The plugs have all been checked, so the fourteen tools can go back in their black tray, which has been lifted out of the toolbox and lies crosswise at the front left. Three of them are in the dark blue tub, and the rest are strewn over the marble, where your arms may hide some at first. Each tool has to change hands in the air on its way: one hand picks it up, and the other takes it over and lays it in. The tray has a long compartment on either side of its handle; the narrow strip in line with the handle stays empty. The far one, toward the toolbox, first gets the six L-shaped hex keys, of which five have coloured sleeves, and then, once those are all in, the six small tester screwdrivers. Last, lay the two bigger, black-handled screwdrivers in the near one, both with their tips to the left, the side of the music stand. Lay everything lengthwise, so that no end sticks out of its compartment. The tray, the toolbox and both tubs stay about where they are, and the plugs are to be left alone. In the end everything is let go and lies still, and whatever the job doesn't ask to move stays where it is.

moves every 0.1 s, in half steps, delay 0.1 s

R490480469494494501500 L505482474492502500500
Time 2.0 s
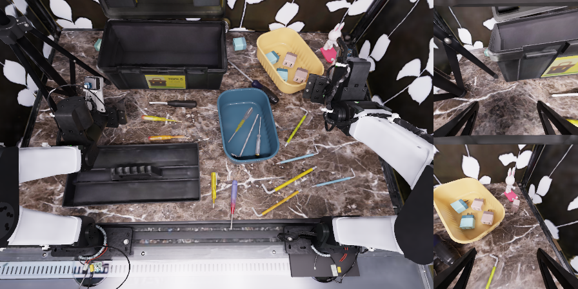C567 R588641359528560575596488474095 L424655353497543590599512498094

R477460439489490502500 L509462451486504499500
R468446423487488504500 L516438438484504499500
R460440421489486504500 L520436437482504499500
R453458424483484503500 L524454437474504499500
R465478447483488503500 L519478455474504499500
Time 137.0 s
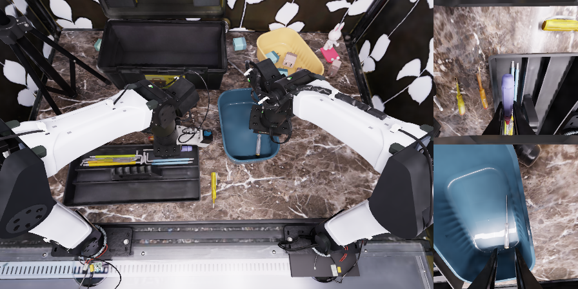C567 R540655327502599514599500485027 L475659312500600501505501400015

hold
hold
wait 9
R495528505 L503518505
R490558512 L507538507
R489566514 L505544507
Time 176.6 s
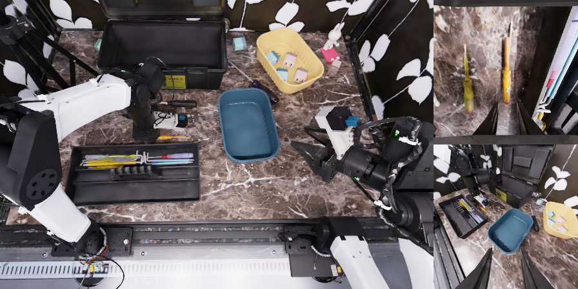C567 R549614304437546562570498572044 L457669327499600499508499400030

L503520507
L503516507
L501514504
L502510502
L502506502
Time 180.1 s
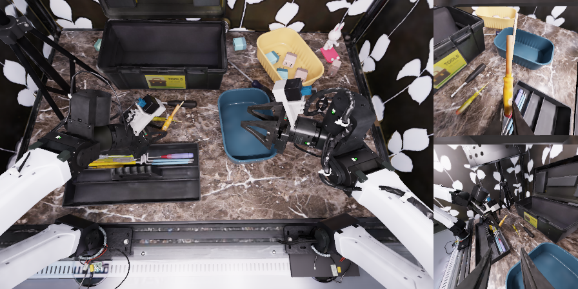C567 R520613315407515533536523590044 L472642319569560541556493417013

R467466500506482523500 L553388500523506433490
R468466498508482524500 L554386496523510435490
R470468498506482523500 L557384490523516435490
R472468497506480523500 L558380487525520435490
R474468497506482523500 L556382484525522435490
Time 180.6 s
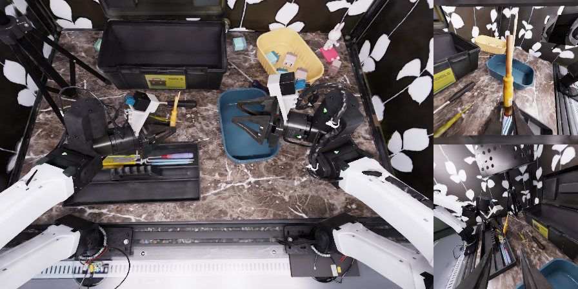C567 R515610316403503524524526593044 L480633318585533542550477417013

R470464498506482523500 L557388480524526439490
R464460497508482524500 L555386478525530442490
R460454496508482524500 L553380478527534444490
R460444498507482526500 L550378475529536446490
R463438501509484526500 L547386478530540449490
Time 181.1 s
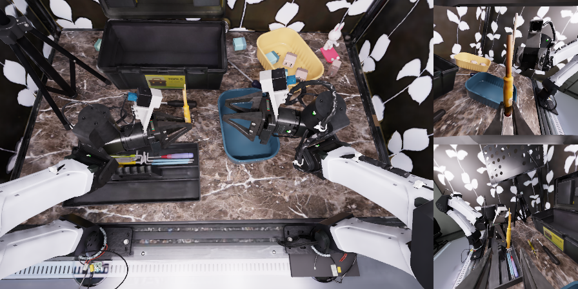C567 R508609317401492513510530595044 L491624316596505528528464411013

R469442504509484526500 L544386484531540453490
R477454502508488520500 L529396485532532461490
R478458500507492516500 L522404482532520471490
R476458499508496510500 L518416481528512479490
R475462503507498507500 L520430490523506484490
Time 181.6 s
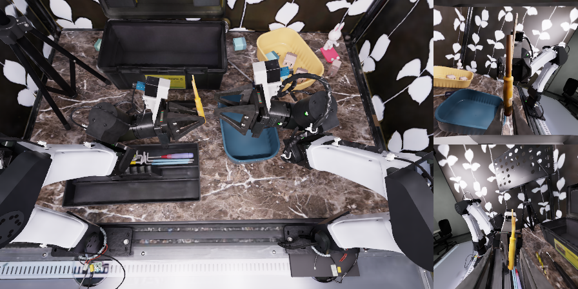C567 R503603317402482505499528596044 L499615315598486510504466406013

R476470510503502505500 L517444497517502487490
R478474510 L516446499514500490490
R476472510497504504500 L516444499512498490490
R482474511499506504500 L512446502512496492490
R488474512501506504500 L506450503512494490490
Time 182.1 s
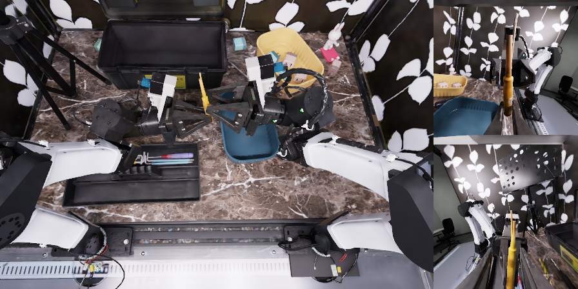C567 R500600316402481501496527596044 L503611314599483505499468405013

R494478511501506504500 L500450502514494490490
R494478509503506505500 L498450502516494489490
R494476509503506505500 L498450500516496489490
R495476507503506505500 L498448500516496489490
R497478506503504505500 L498454498516496491490
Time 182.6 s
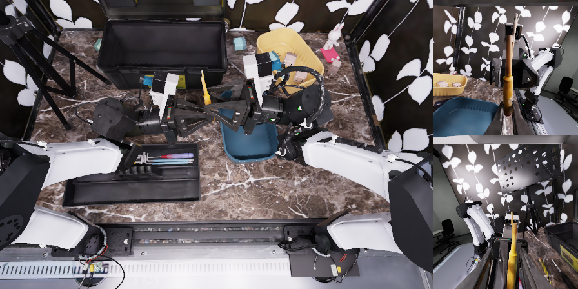C567 R499599317402481503497528596044 L503610315598483506500468405013

R499486504 L498468498512496492490
R500492502 L498484498507498495490
hold
hold
L500504502
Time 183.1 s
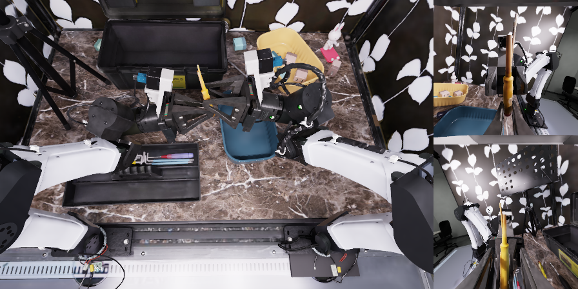C567 R498597317402479504499527596044 L503605314597479506500474403013

L500504502
L502504502
L502506502
L502506502
L502506502
L502506502
L502506502
L500504502
hold
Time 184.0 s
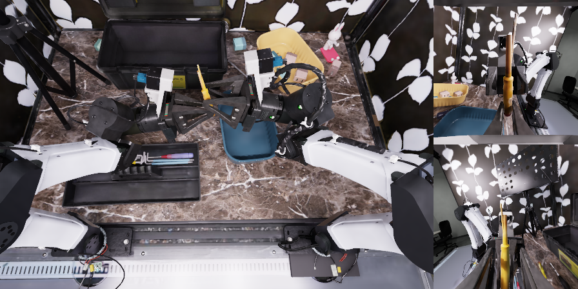C567 R498596317402479504499526596044 L503605314597479506500474403013

hold
hold
R500502500500500500460
R500502500500500500460
R500502500500500500478
R500502500500500500488
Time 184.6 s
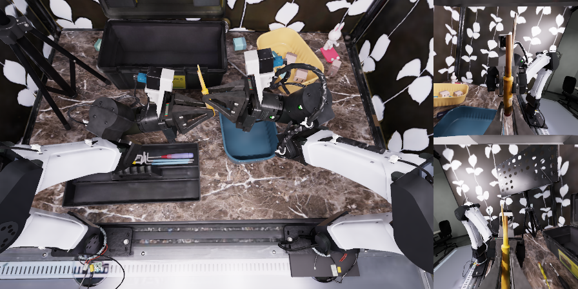C567 R498596317402479504499526597012 L503605314597479506500474403013

R500502500500500500488
R500502500500500500488
L500502498500500502522
L500502498500500502522
L500502498500500502518
hold
R500504500 L498496498
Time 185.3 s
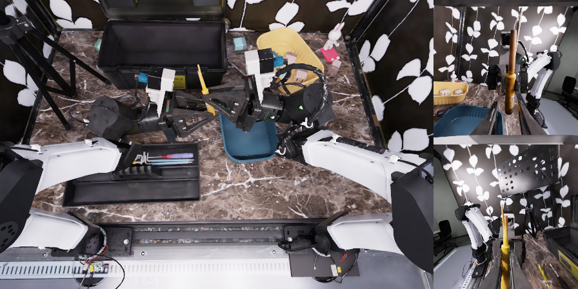C567 R498596317402478504498525597012 L503606315598480507501473404033

R500504500 L498496498
R511520498 L475510503504496503500
R522534494499500496490 L449526509503490505500
R523536494 L449528509503490507500
R509552494500498488490 L447542512502484511500
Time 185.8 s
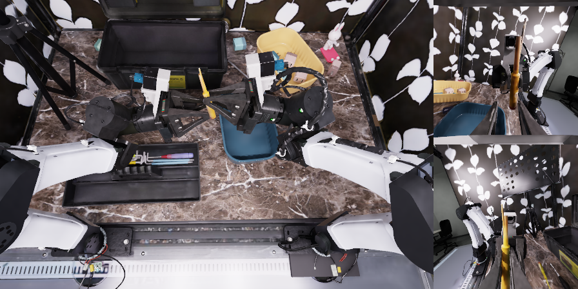C567 R499598316402479503498525597012 L500608316598481510504473404033

R499560496504498480490 L448546515505480515500
R494568497504498478490 L448554518503476519500
R485580495501498472490 L444562526501474525500
R477586492502498468490 L443570530500472531500
R480574490501498472490 L452564526499476528500
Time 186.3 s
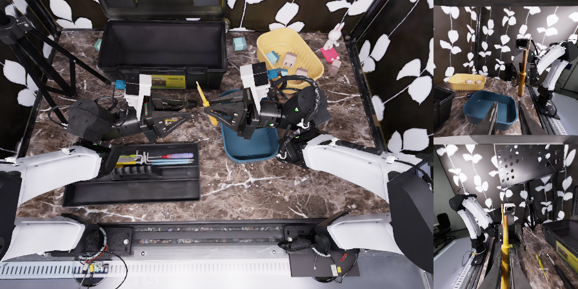C567 R498606315401488502499523597012 L489614320597490523520479404033

R474570487504496470490 L452572527498476532500
R471566490506498469490 L447582531495474538500
R474550495507500475490 L454574526494478531500
R472552497507500473490 L452574527495478536500
R470560496508500469490 L449576533496480542500
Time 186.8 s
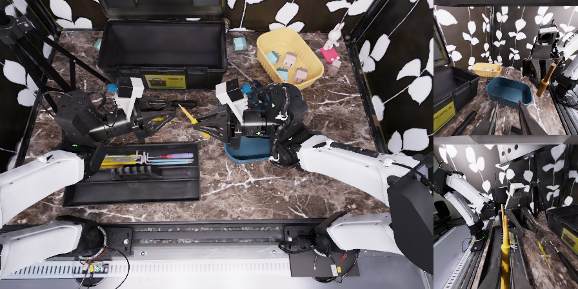C567 R492618312400505498499522598012 L479623326593507537538486409033

R476550499507500475490 L458558527498484534500
R476558499506500471490 L456556530499486538500
R474572499504500466490 L454564528498486542500
R468576496506498460490 L447566535498486551500
R469578494506498458490 L445572534497488557500
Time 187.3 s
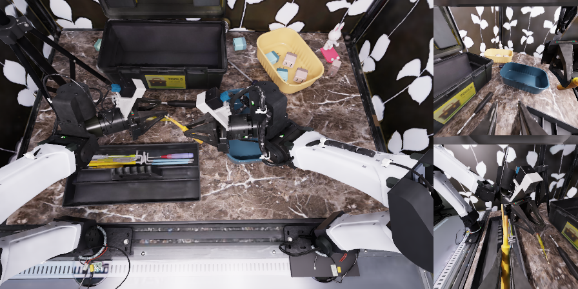C567 R486625311402520498501517599012 L471632332584527547549497413033

R474576497506498456490 L447576531493492560500
R478576496506498456490 L448582525488494561500
R484574497504498456490 L452580519486498561500
R489572496504496456490 L453576513486500561500
R491570496504496456490 L455570510484504560500
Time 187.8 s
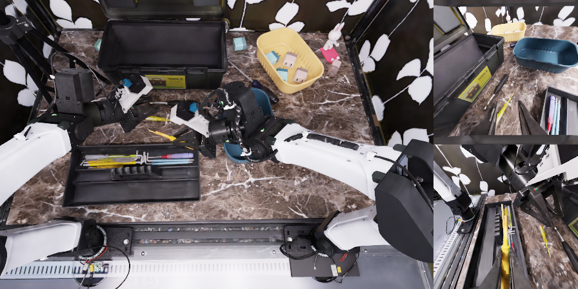C567 R479635309409542497502512599012 L463640339568554550551515415033

R493566495504496456490 L460566507482508560500
R497564493505496454490 L462564505481512559500
R502562492505494454490 L467562500479516559500
R505560495505494454490 L471560494475518556500
R507560493505494454490 L471556490473520554500
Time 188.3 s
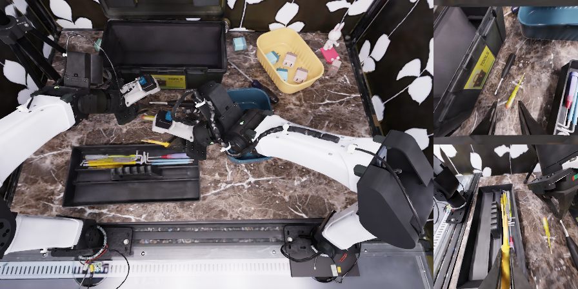C567 R475642309422562497501506600012 L456648344547577543539526412033

R512558492505494454490 L472552488471522554500
R514556492503494454490 L472550485470524551500
R516552493503494454490 L475548483468526551500
R519550496503496454490 L475548479466528549500
R520548494503494454490 L476546475463530546500
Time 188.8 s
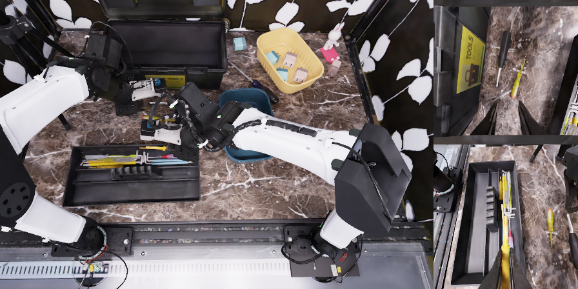C567 R473648309438579499499501600012 L453652347527592529517525405033

R518546493503494452490 L477544473461532543500
R515542495501496464490 L480542476459532543500
R516542493497496473490 L484540477457532543500
R522540492496498481490 L488540475465524532500
R517536495496498487490 L487540471474514521500
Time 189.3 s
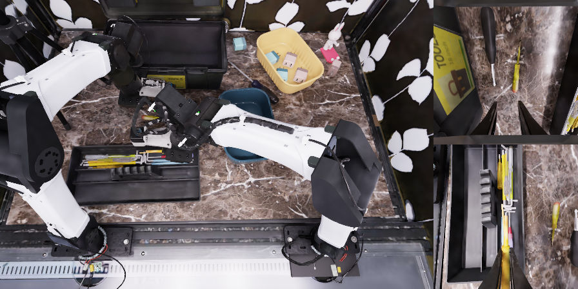C567 R473653309453588500497498600012 L452656349507599511494511401033

R513530496496498491490 L486538469479506514500
R511528494496498491490 L490534476484502509500
R511532494496498491490 L494538478484502507500
R512534492495498493490 L496540477487500506500
R512536492495496493490 L496540477487500504500
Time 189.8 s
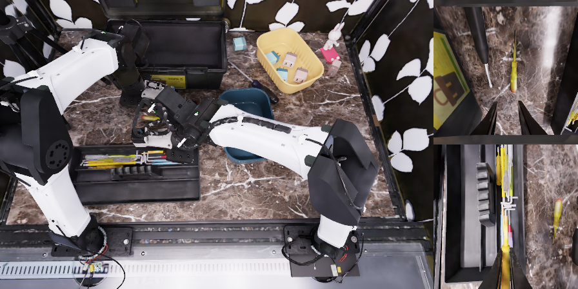C567 R473654309455589501498498600012 L451659349502600506489506401033

R512536492495496493490 L497538475487500504500
R512532490495496493490 L498534477487500504500
R512530490495498493490 L498530479487500504500
R514532490494498491490 L498530477487500504500
R514530490494498491490 L498530477487500504500
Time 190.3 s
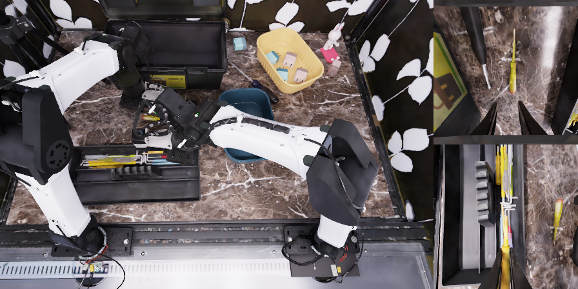C567 R473655309455589501498497600012 L451660348501600506489506401033

R512528490493498493490 L496530477487500504500
R512526490495498493490 L498526479487500504500
R512518492495498495490 L497518483491500502500
R507508495 L498508489
R503502496 L497500493
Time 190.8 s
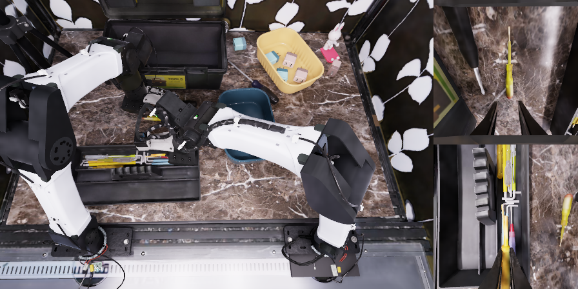C567 R475658308457590500497499600012 L451664346500600501489501401033

hold
hold
hold
hold
hold
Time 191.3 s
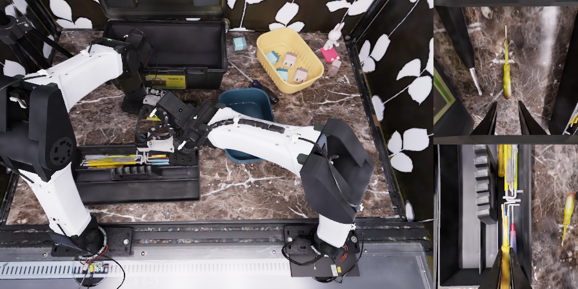C567 R475659308458591499496500600012 L451664345500600500489500401033

hold
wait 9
R497514506 L503514505500498500500
R492530509 L505528507
R493542507 L503540507
R495544503 L504552503
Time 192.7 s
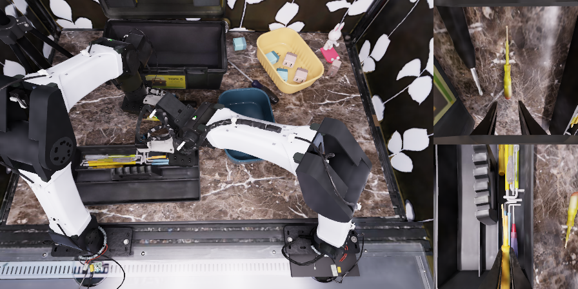C567 R474661308458591498496501600012 L451664346500600501489501401033

R498534502 L500554498
R498524502 L500548498
R493514503 L502540498
R495510503 L500536498
R495508503 L501532496
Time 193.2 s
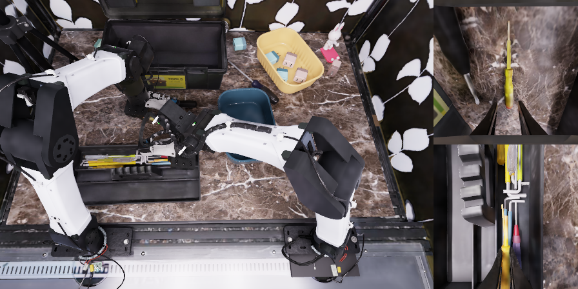C567 R475667307459591497496501600012 L451670346500600501489501401033

R498506502 L501528496
R498506500 L501524496
R500506500 L501524496
R500506500 L501524494
L501524494
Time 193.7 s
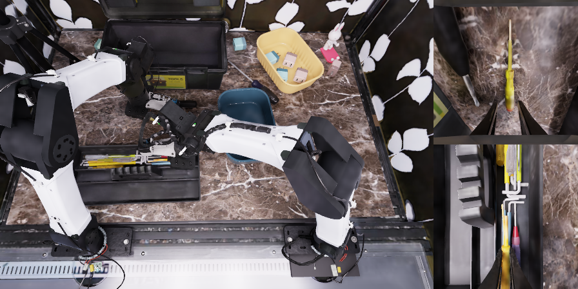C567 R474668308458591498496501600012 L451671346500600502489502401033

L501520494
L501510496
hold
hold
hold
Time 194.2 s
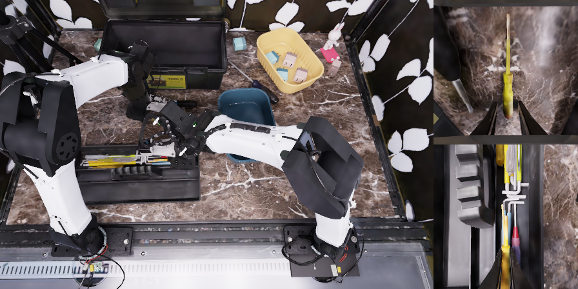C567 R474668308457590498496500600012 L451673346500600500490500401033

hold
R502500500500498498514 L502502500500500500466
R502500500500498498509 L502502500500500500466
R500500500500500498507 L499502496498500500486
L499502494498500500486
L499500496498500500486
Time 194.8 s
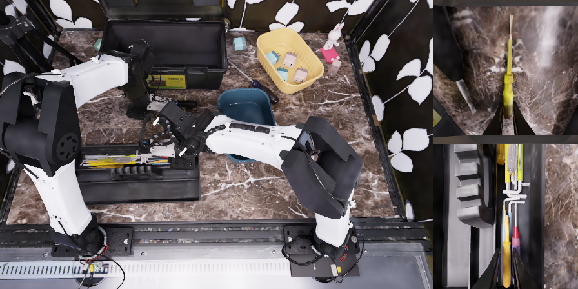C567 R474668308458591498495500600021 L451673346500600501490501401015

R502496502 L499500494
R502496502 L499500496
R495478505 L504474499501496496490
R491460506 L510446502503492493490
R490440508500502512500 L515430505511484484490
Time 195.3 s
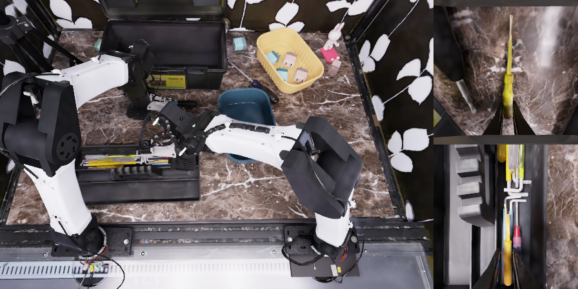C567 R475667307459591497495501600021 L451673346500600501490501400015

R495434507498504520500 L520416510521476474490
R506430501495504528500 L524406513533470466490
R510414502496506534500 L524410511538466462490
R510408502496506540528 L526416511537466458490
R508408502498504542528 L526418513535466454490
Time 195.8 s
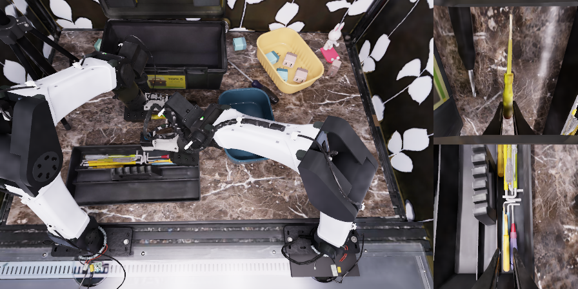C567 R476660308451587496497503600028 L454664341511599508504508400015

R510414500496504544515 L530418516536468452490
R512416500496504544500 L532416514536468450490
R512416502496504544500 L538414515536470448490
R509414504498504544500 L540412516535472446490
R509412504498502544500 L542410516533474443490
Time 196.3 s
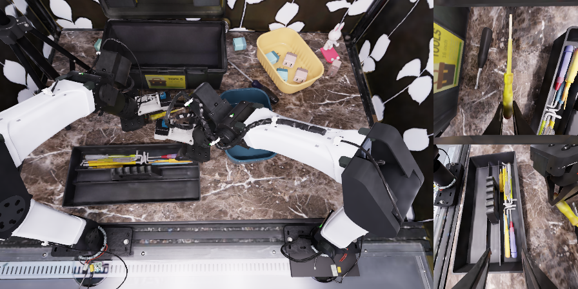C567 R481650309434575495501508600049 L457656336531592524526516405015

R511414504498502544500 L542408516534476441490
R516414503498502544500 L544406513532478441490
R518414503500502545500 L545404511532480439490
R518414501500502545500 L547400511530484439490
R518414503500502545500 L548398507528488436490
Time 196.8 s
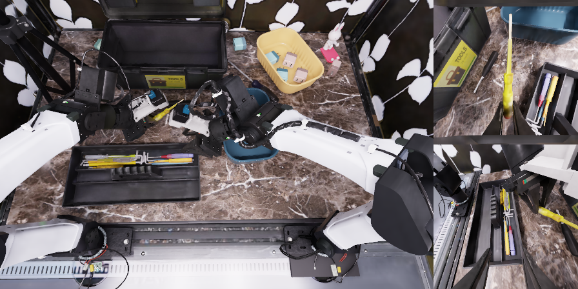C567 R485640311420560495503512599049 L463649331551577538545514412015

R520414502500502545500 L550396505528492436490
R522414502500500545500 L551394502528494436490
R524414503500500545500 L553392498527498436490
R526412503502500545500 L554388496527502434490
R526414501502500545500 L556384492525506433490
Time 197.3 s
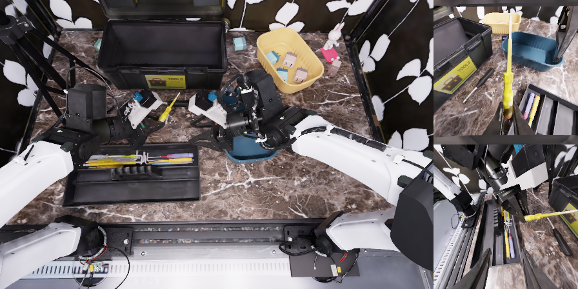C567 R491630313409541497505517598049 L470642326569556546555501417015

R529412499502500545500 L557382489525510433490
R529412499502500543500 L558378485525514435490
R531410500504500544500 L557376480527518436490
R531410498504500544500 L557374478526520438490
R531410496504500544500 L555372476526524438490
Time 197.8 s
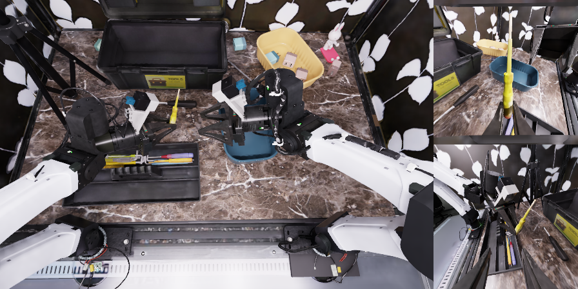C567 R497621315402521499504523597049 L480634321585530543549482415015

R531408496504500542500 L555378476523528441490
R531406496506502542500 L554380474521530443490
R529404495508502542500 L552380471522534447490
R527406495506502542500 L551376469524536448490
R517416495506504542500 L549382477524540452490
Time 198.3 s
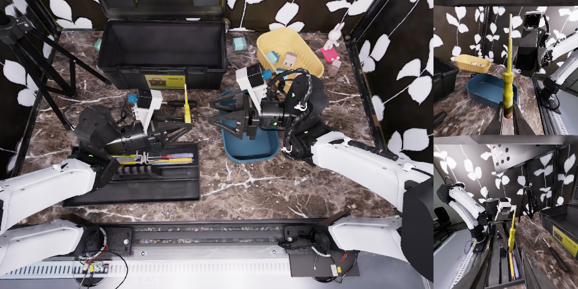C567 R502610317400499502502527596049 L491625316596504528527467410015

R507434497503504539500 L545384486525540454490
R503452496502504531500 L530390492530530461490
R496456499504506521500 L520400490530518471490
R491456496505506515500 L516410489529510477490
R485460495506504511500 L517422495526504483490
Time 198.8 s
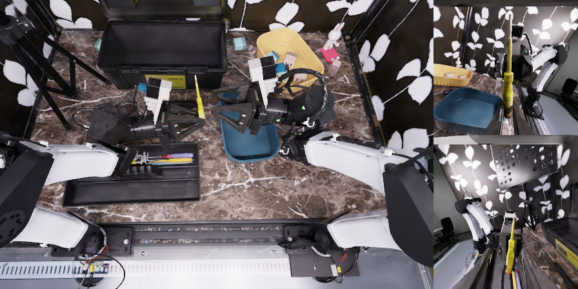C567 R502604318401484502498528596049 L499617315599487509504464407015

R484462499506506509500 L514434501523500486490
R484456501506506509500 L514438503521498488490
R482456499505506507500 L516434503518496489490
R488460500505506507500 L511436506518494489490
R494466499505506507500 L503440507518494489490
